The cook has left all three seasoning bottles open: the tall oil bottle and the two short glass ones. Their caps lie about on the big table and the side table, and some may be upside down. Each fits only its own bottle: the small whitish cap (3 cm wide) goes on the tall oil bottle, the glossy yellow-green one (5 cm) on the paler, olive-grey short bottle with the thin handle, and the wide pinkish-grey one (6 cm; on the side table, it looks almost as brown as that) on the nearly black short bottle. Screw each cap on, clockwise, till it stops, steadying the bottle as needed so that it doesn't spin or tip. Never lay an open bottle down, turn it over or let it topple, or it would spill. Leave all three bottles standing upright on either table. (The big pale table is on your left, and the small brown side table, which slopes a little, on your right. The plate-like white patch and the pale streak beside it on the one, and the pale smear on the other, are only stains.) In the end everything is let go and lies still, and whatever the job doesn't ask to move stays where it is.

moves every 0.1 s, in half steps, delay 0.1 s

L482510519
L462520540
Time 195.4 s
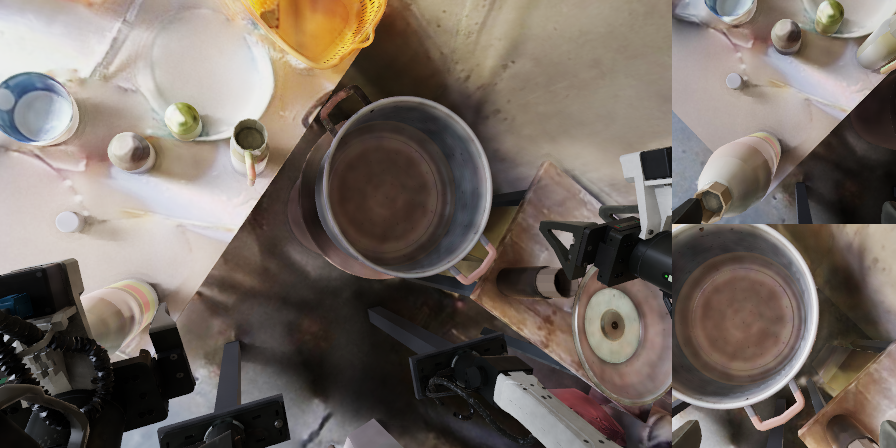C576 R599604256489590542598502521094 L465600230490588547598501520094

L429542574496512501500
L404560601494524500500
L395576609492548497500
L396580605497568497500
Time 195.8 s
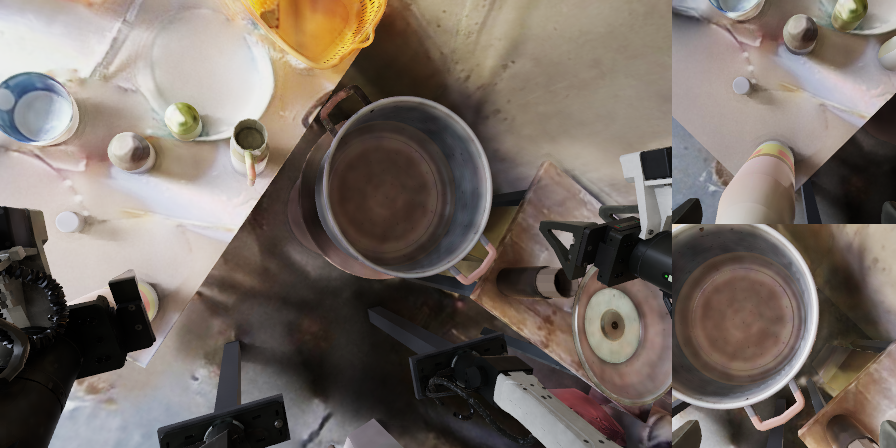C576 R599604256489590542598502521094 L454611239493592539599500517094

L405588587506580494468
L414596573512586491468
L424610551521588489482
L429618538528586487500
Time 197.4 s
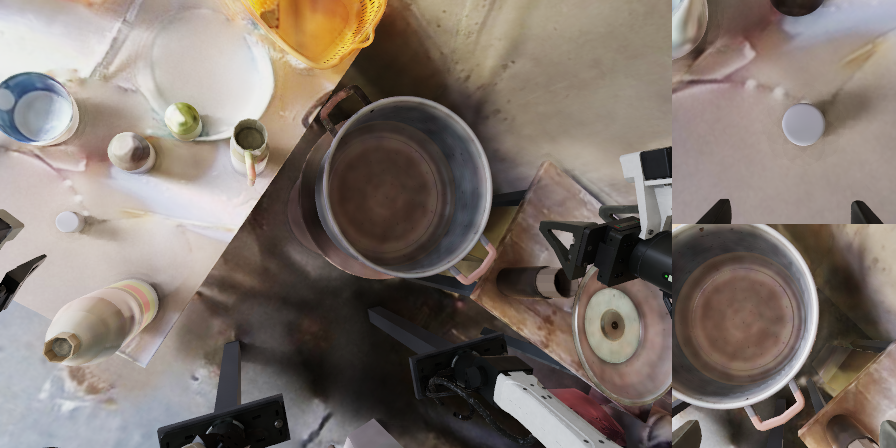C576 R599604256489590542598502521094 L420662247537580548575504434063

L517506493501500485500
L515502493500500489500
L515498493497500490500
L513498492496500492500
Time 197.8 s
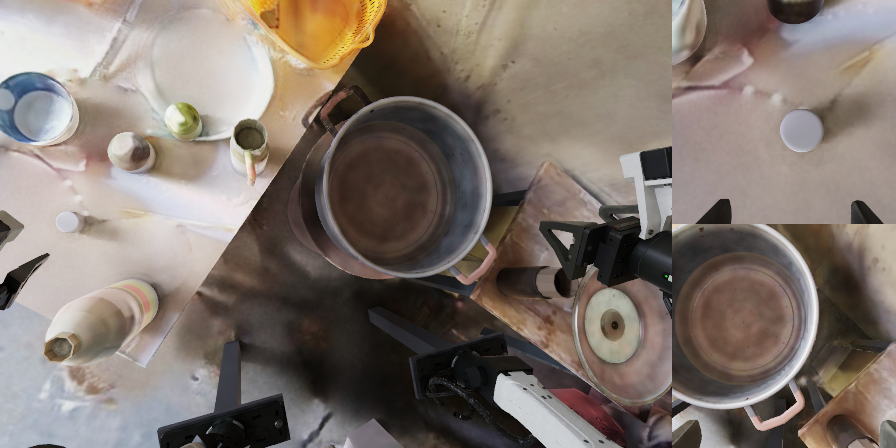C576 R599604256489590542598502521094 L420663247540577549575503434063

L511500493496500494500
L506502496
hold
hold
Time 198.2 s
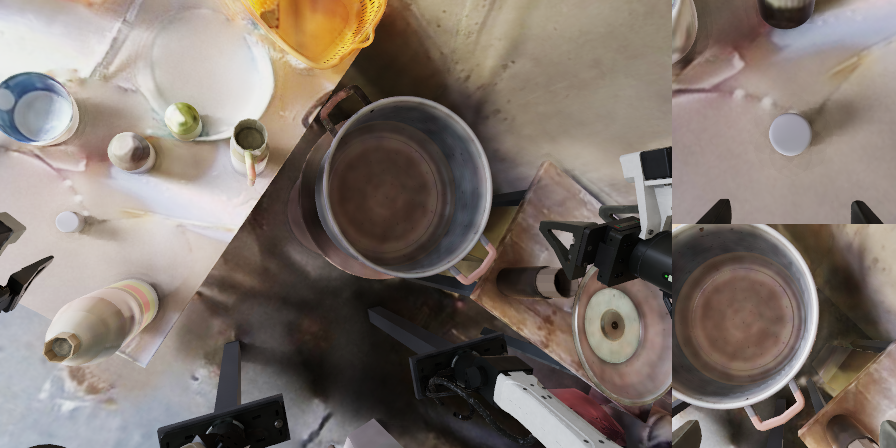C576 R599604256489590542598502521094 L422662247543576548575500434063

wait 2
L501506504
L504512508
L507516511
L510520514
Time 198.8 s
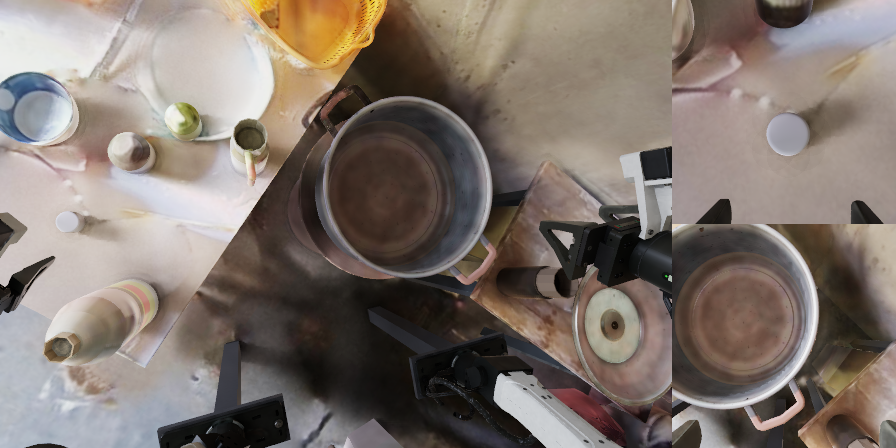C576 R599604256489590542598502521094 L422663246544576548575498434063

L506524519
L503524527502498505500
L504526531504498506500
L504528531504498508500
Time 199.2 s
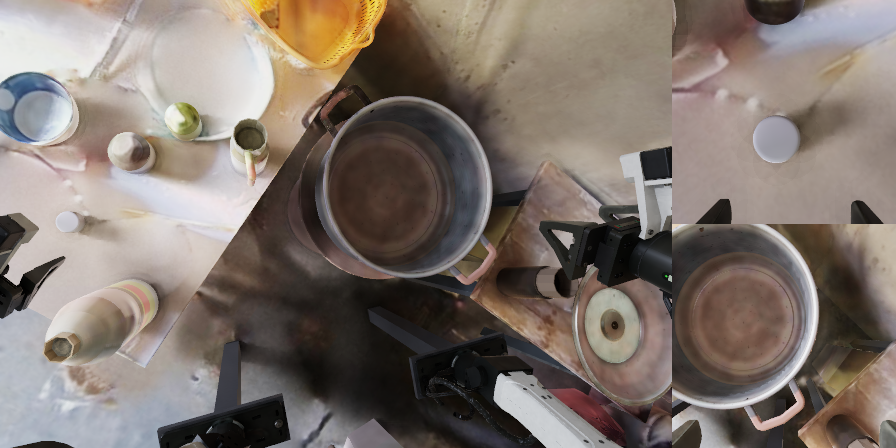C576 R599604256489590542598502521094 L425666247545576547575497434063

L505528534504498506500
L504528536504498506500
L502526535504496506500
L503524533504496506500
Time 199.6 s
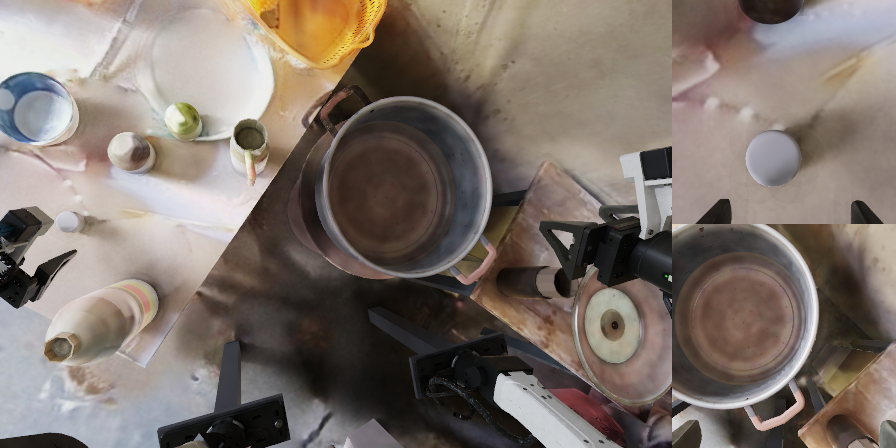C576 R599604256489590542598502521094 L427670249545576546574496433063

L501522532504496506500
L501522532504496506500
L499520532504496506500
L500520530504496506500
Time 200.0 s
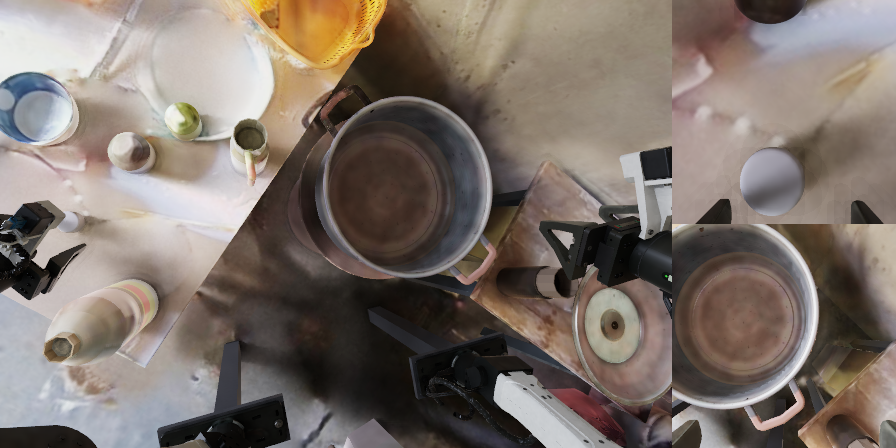C576 R599604256489590542598502521094 L429674251545576546575496433063

L499516527504496506500
L497514525504498506500
L497512525504498506500
L497512525504498506500
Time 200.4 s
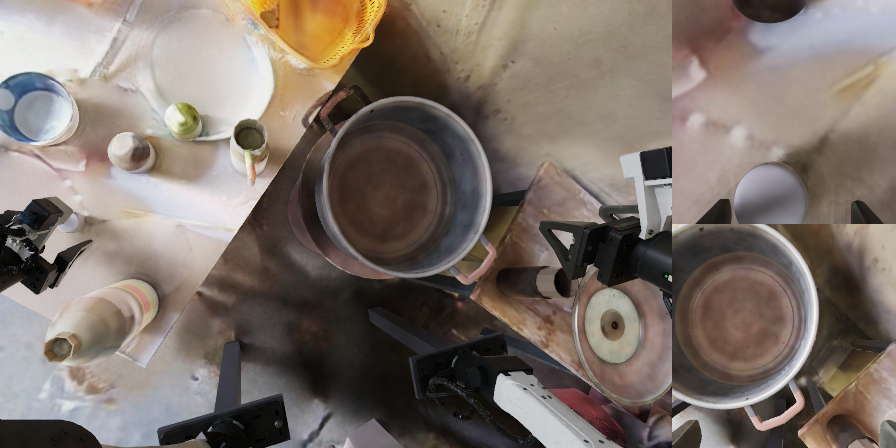C576 R599604256489590542598502521094 L430676252545577546575496434063

L496508522504498506500
L495504519504498506500
L494504517504496506500
L494502517504496506500
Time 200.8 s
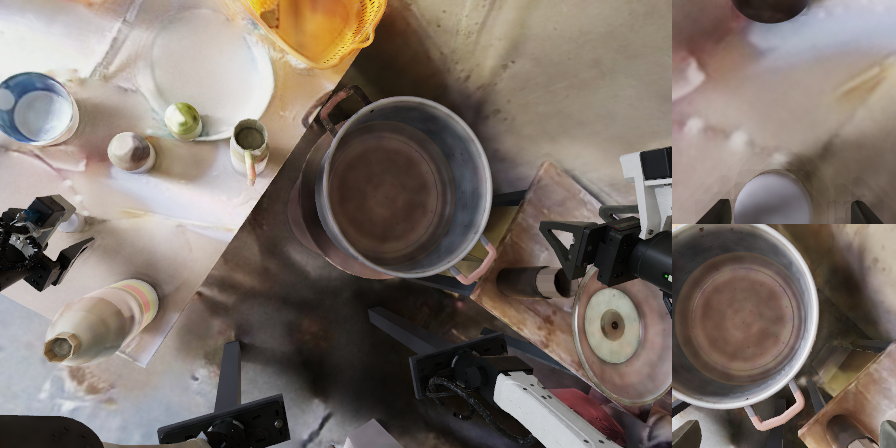C576 R599604256489590542598502521094 L430677253545577546575497434063

L494502517504498506500
L494498517504498506500
L496498511
L496498505
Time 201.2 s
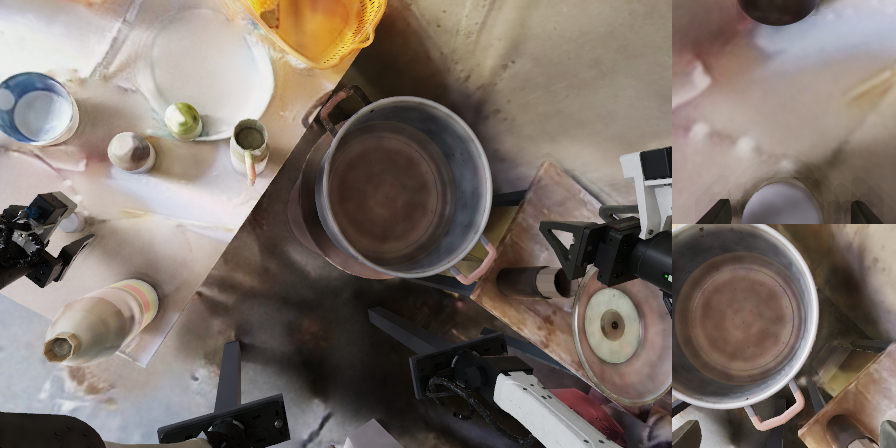C576 R599604256489590542598502521094 L430678255543577548575499434063

L497496501
L498496499
L499496497
L499496497
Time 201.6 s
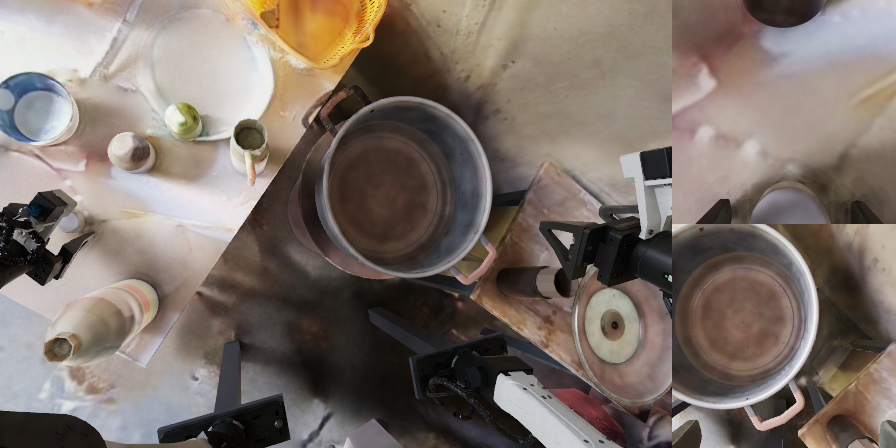C576 R599604256489590542598502521094 L430678256542577548576500435063

L499496497
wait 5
R473502505507500511500 L500496500500500500460
R445502512513500524500 L500498500500500500460
R393504521522500546500 L500498500500500500460
R349492528531498567500 L500498500500500500468
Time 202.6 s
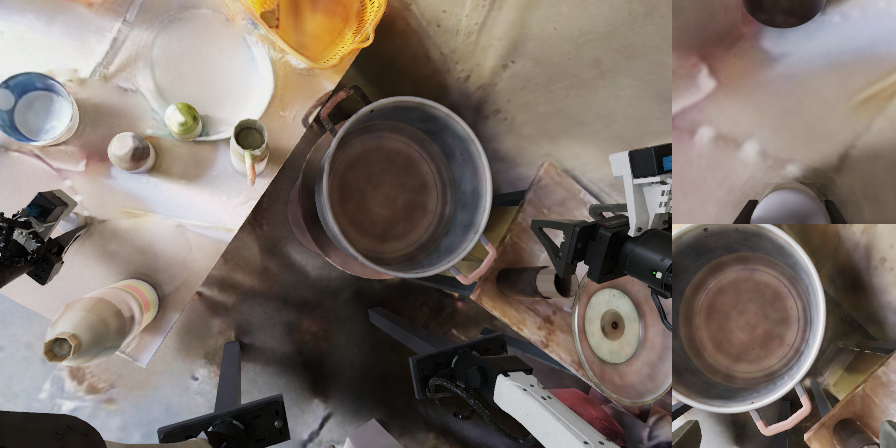C576 R596607256486589543598506521094 L430678256542576549576500435033

R325482537532494582500 L500472500493484489468
R317472547531492592500 L502446501485468476468
R315466554523486595468 L529406508473440452490
R309462552518480598468 L556370520465418432490
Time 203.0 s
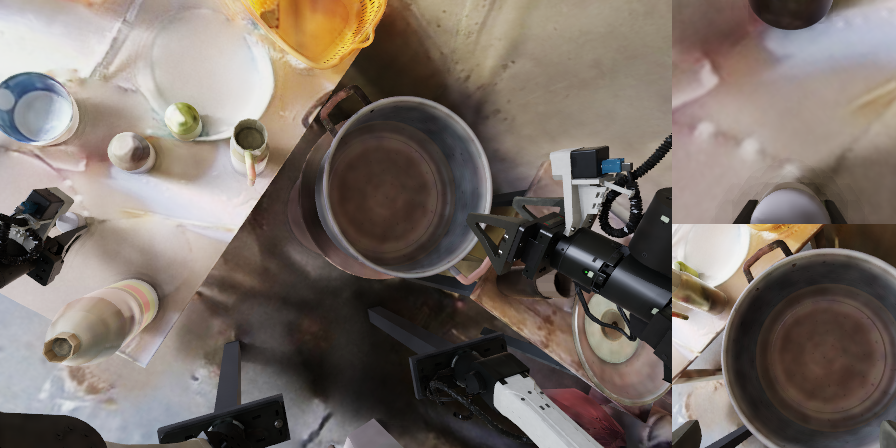C576 R572612259457576549590534526087 L431676255543576548581492441033

R308452550512472596483 L580348533457404419490
R306454549506464596500 L605350538452398404490
R307456545498454589500 L619368536445400393490
R311454536493448585500 L620384533439400386490
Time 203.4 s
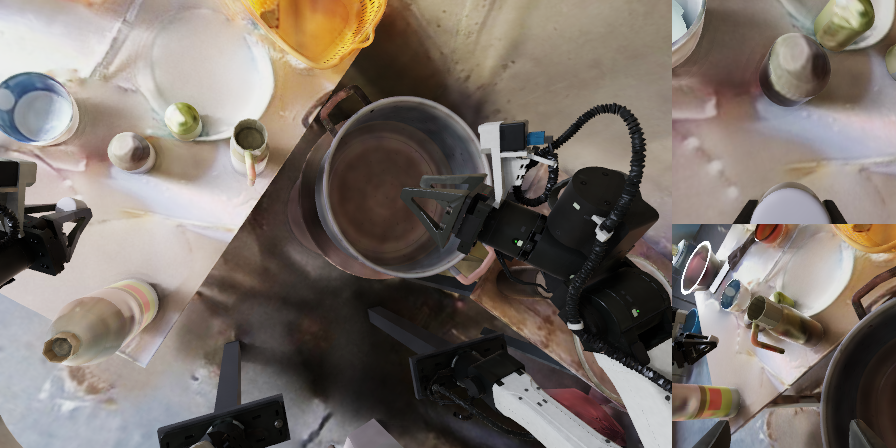C576 R544614266425552542566567534063 L441655260545571554589457484033

R318448526491440578500 L614386531433402384490
R326442518491436571500 L612380532430406383490
R351428512495440560500 L611374534425412384490
R373420503501444551500 L611370534423416383490
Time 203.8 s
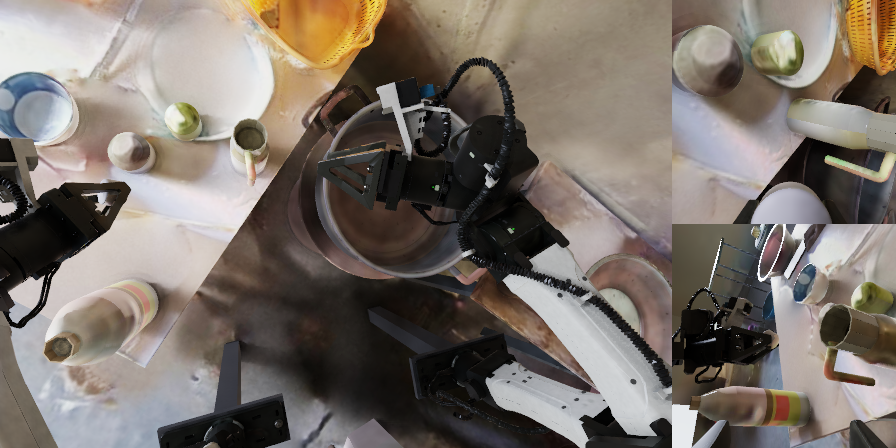C576 R517618273406529516533588534063 L458640265554563555552423537033

R412424491503454539500 L606368536421422389490
R438438488504462529500 L599360538424428394490
R467456486503474520500 L583368536431440407490
R481468487503482514500 L570384530438450418490
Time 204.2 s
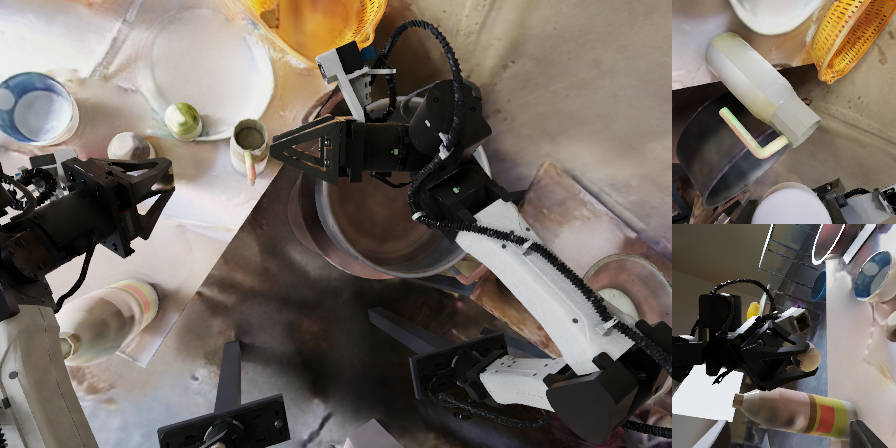C576 R503612275401512498511593536063 L475625269564554554493434575033

R490476488503488510500 L549410522452464438490
R491480488504490506500 L535430515464474453490
R491484490504492506500 L520444509481484470490
R490484492504492506500 L512456509493490483490
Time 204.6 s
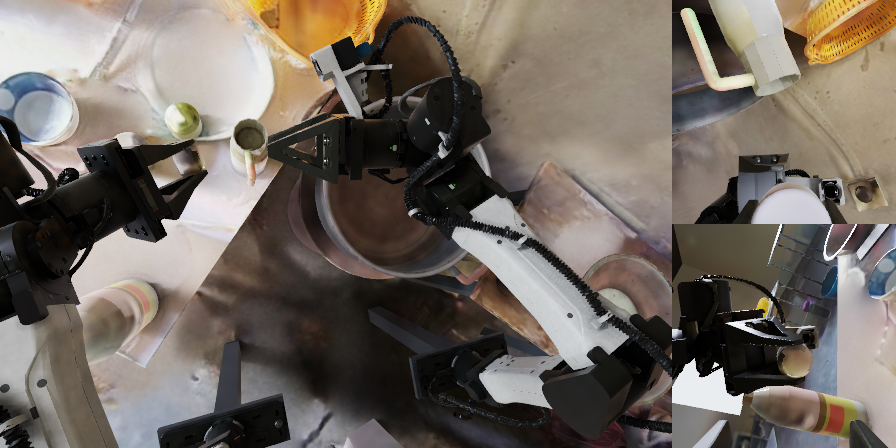C576 R502611275401509495507593536063 L483616272569549553462462584033

R492486493505492504500 L506462506502496490490
R493490495503494503500 L506462506506498494490
R497496497 L506462506510500497490
L506464506511502498490
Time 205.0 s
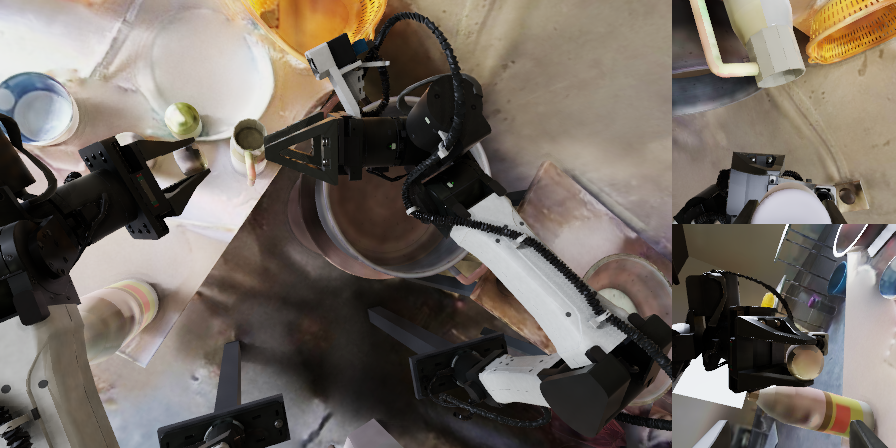C576 R501609274401507492504593538063 L483615272570548553457470585033

L504466506511502500490
L502474505510502502490
L501484504506502502490
L501494503
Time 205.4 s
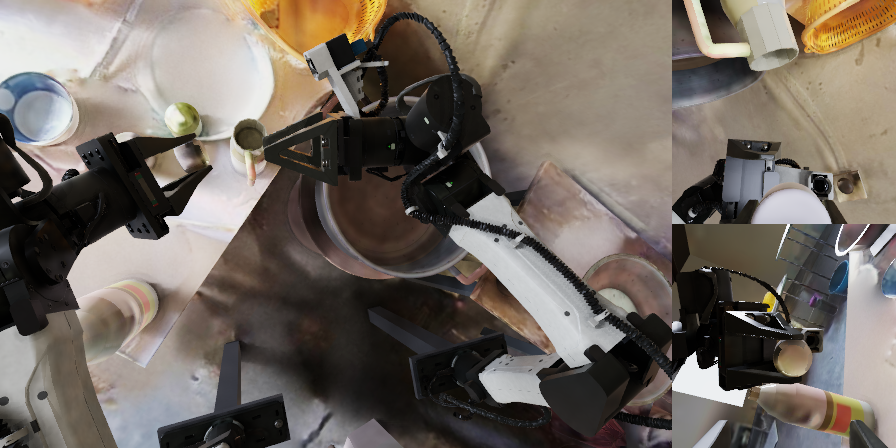C576 R501609274401507491503593538063 L484611273571546554457467584033

hold
L500506500
L498508499
L498508499
L498508499
L498508499
L497506501
L497506501
L497506501
R481500500 L497506501
R463498497 L497506501
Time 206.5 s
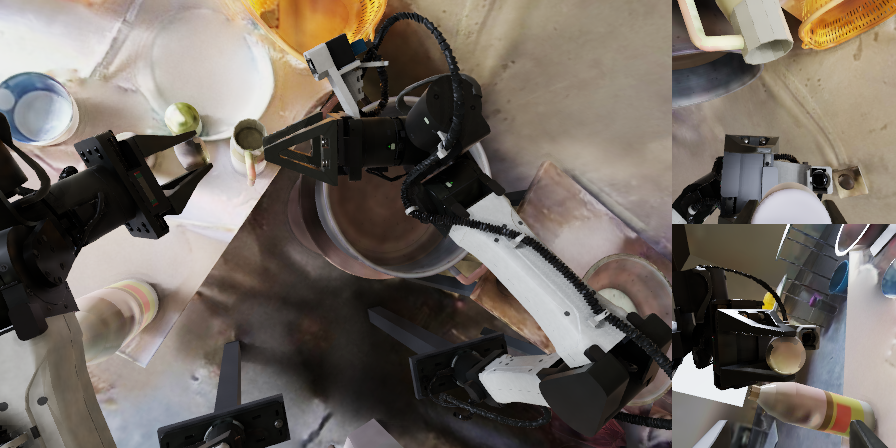C576 R501609274401507491503593538063 L484610273571545554458465584033

R440498495 L497506501
R429498498 L499506502
R429500502500508500500 L499506502
R433504508498510499500 L499506502
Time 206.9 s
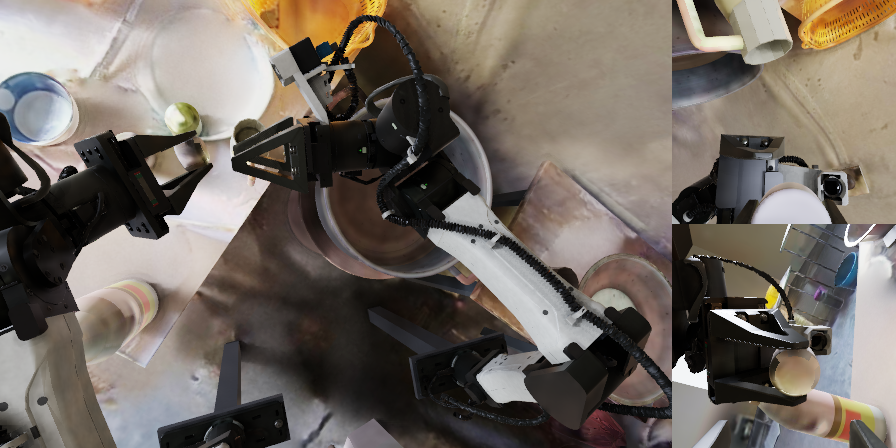C576 R491609270401506487501592538063 L484610273571545554458465584033

R448504513498510499500 L497506501
R460500517498510499500 L499504502
R481498518500510500500 L499504502
R492496516500510500500 L499504502
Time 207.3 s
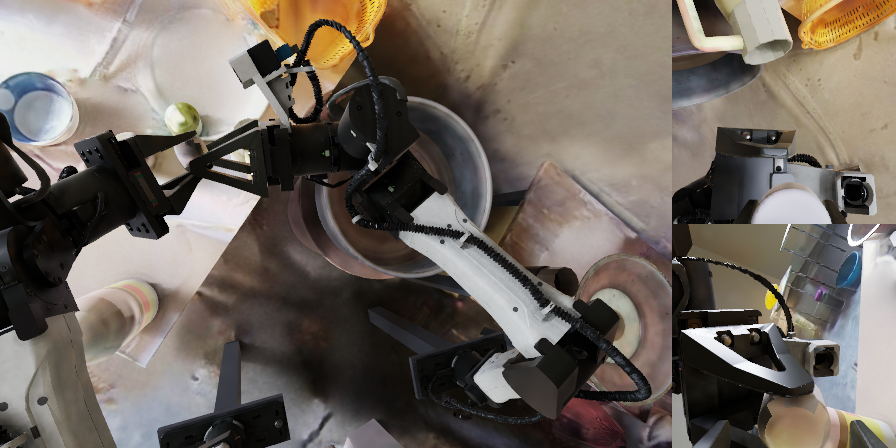C576 R482610270401506487501593538063 L484610273571545554458465584033

R499498515499510497500 L497504501
R499498515501508498500 L497504501
R500498513501508498500
R500498511501506498500
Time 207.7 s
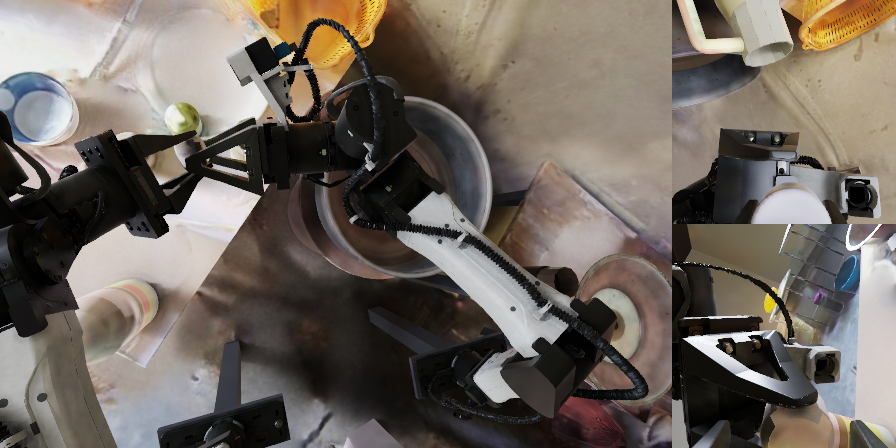C576 R482610270401506488501593538063 L484611273571545554458466584033

R501500509
R500500506
R501498504
hold
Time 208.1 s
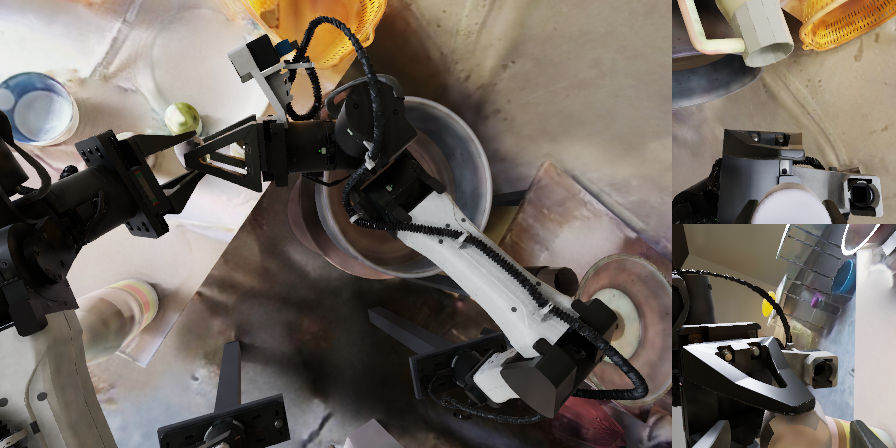C576 R481610271401507491503593537063 L484611273571545554458466584033

hold
hold
hold
hold
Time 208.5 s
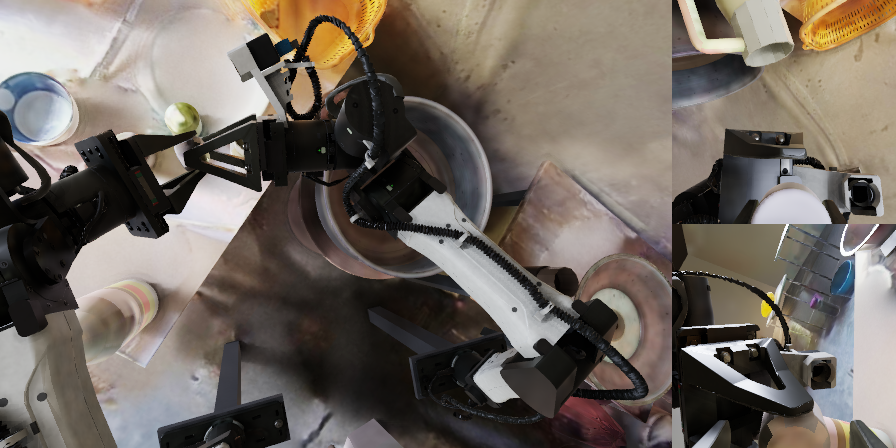C576 R481610272401507491503593537063 L484611273571545554458466584033

R502500501499500502460
R502498501499500502460
R502500501499500502460
R503498499499500502468
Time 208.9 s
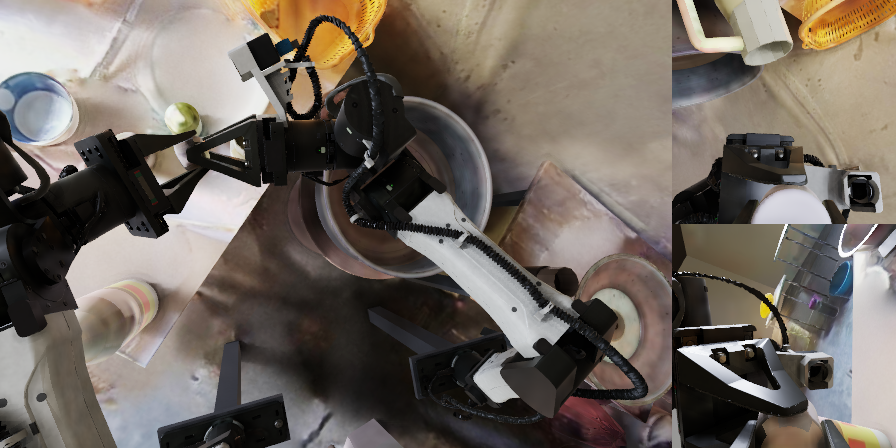C576 R481610272401508491504593537033 L484610273571545554458466584033

R501498498499500502468
R501498498499500502468
L500502500500500500528
L500502500500500500528
L500502500500500500525
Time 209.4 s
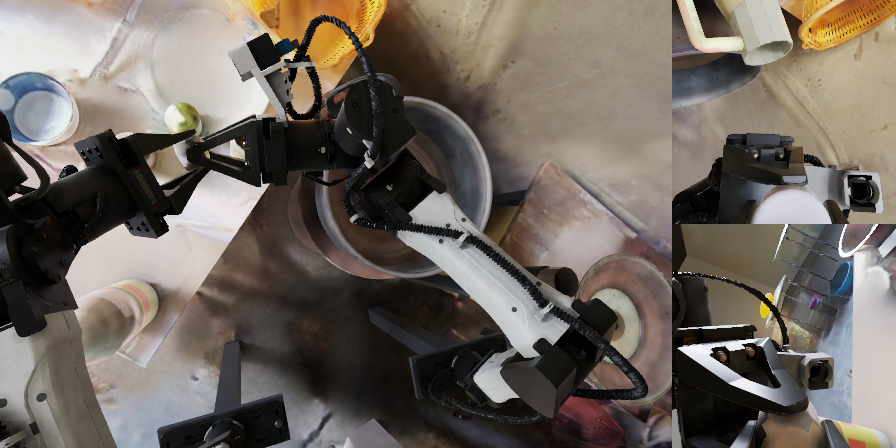C576 R481610272401507492503593538033 L484610273571545554458466584047

hold
R503506499
R503508499
R501504498
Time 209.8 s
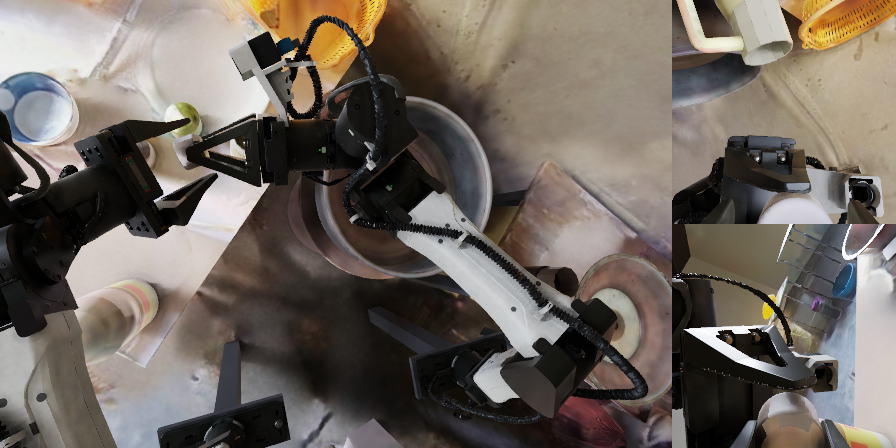C576 R481609272401506492503593538033 L484610273571545554458466584059

L495500496500498500500
L490500492
R518506504503504491490 L478496484500492500500
R535508510506510483490 L465490474500488500500
R509544486514516467490 L445484463502480501500
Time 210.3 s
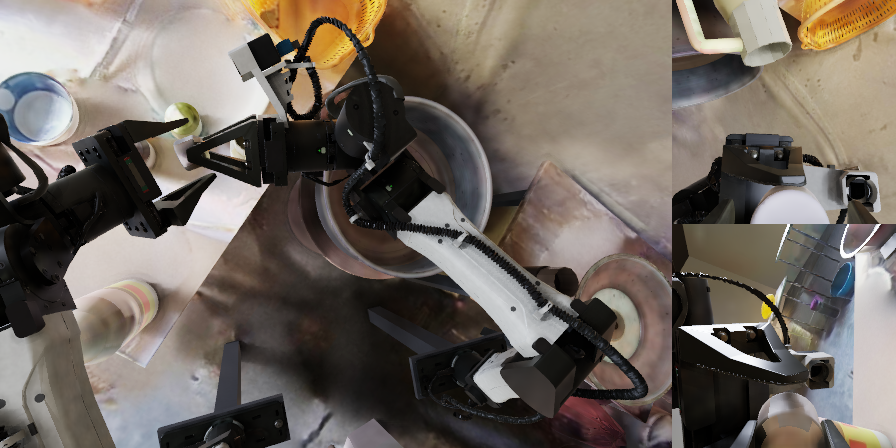C576 R482611272401508492504593537033 L483611273570545555457466583059

R480562461525520456490 L435472451505476504500
R456582446536518443490 L443456445510484514500
R438600431541512434490 L453444447515494524500
R449618441545504423490 L455454465519506547500
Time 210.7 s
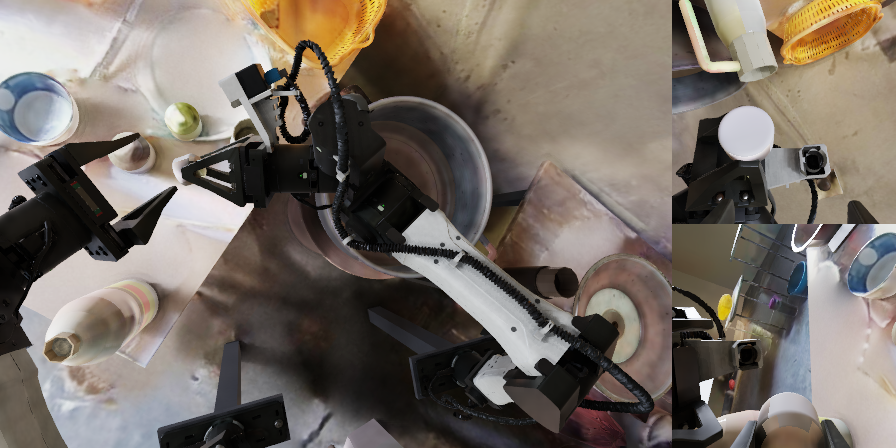C576 R478623266405530501527586543033 L472610268563546562449464578059

R464624470551500418490 L449462482525514566500
R489652496553492411490 L437492497525518577500
R511684500551484401490 L428528506520520580500
R540688500546474396490 L433550516510518572500
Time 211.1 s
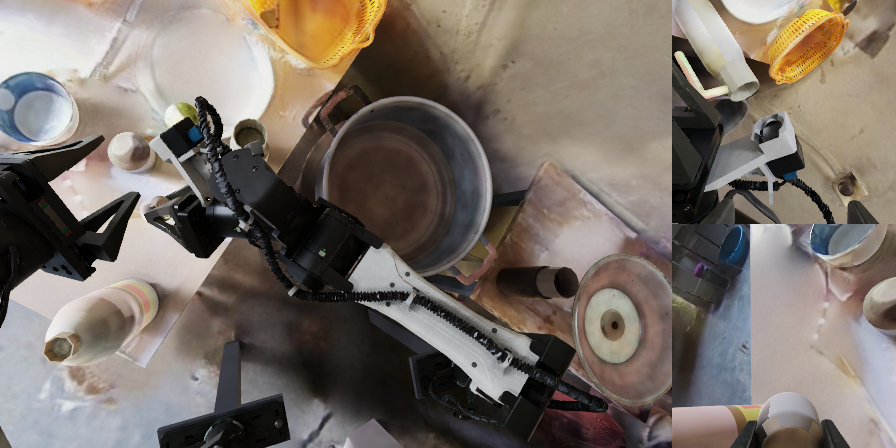C576 R468638258420559509551560562033 L465604266551555566468441574059

R558672493544466397490 L442552526509518565500
R566636488537462409490 L459532526507514551500
R566608488533462420490 L470514525510512542500
R554578492522468438490 L479496524513508530500
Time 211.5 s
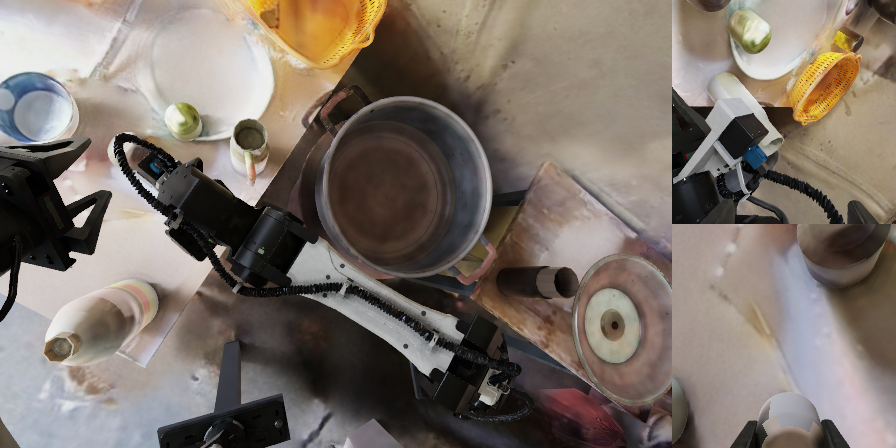C576 R472663258451586514559521578033 L458613268541567562489436576059

R540556495517474453490 L484490522511504521500
R529542498510482467490 L487488519510502514500
R523534496504488476490 L488486517510502512500
R517536495500492481490 L489486517509502510500
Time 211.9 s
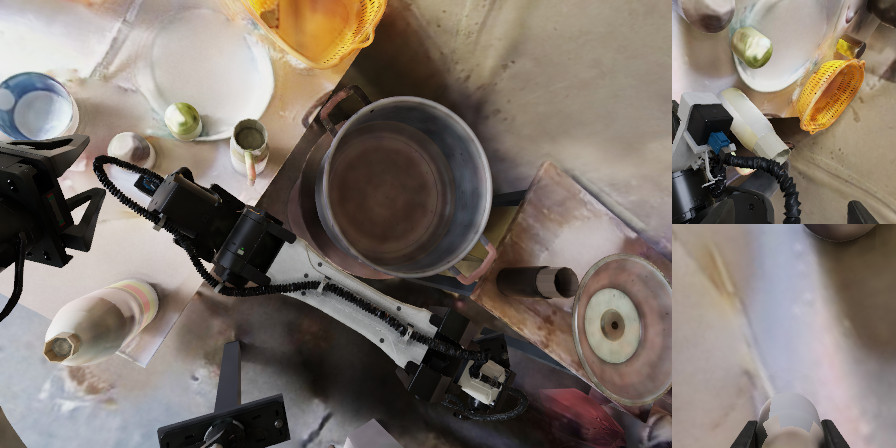C576 R477670258466593517553504585033 L457614268537569561495435576059

R511542493498494482490 L491486518509500510500
R509544493497494484490 L493488514508500507500
R510544491497496486490 L495492509507500505500
R512532490498496489490 L497494503
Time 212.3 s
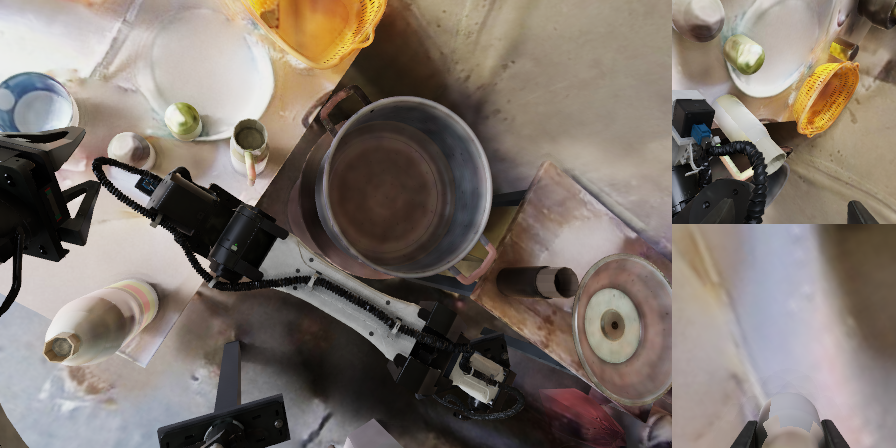C576 R477675258470594516552502585033 L456613270535569563498433574059

R510520491500496489490
R509516493499496491490
R510516491499496491490
R510516491499496491490 L501500496
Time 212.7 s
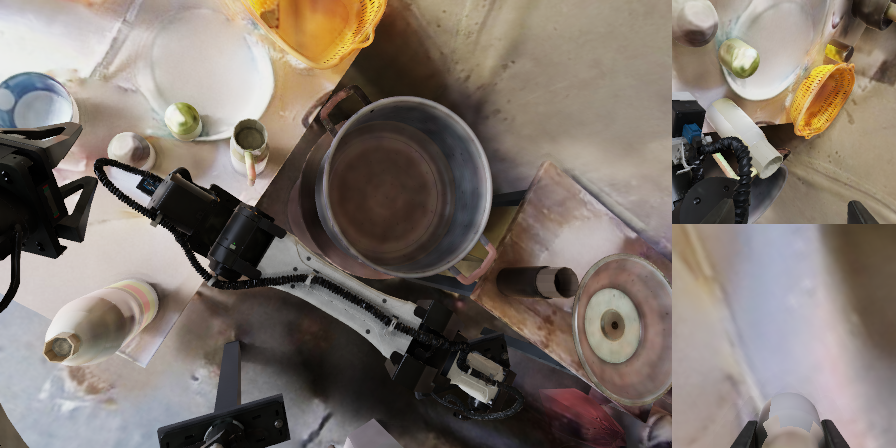C576 R477676258470594516552502586033 L455612271535568565499432573059

R510516491499496491490 L501500496
R510516491499496491490 L501500496
R507514492499496491490 L503500497
R506512494498498493490 L503500497
R506512496 L503500497
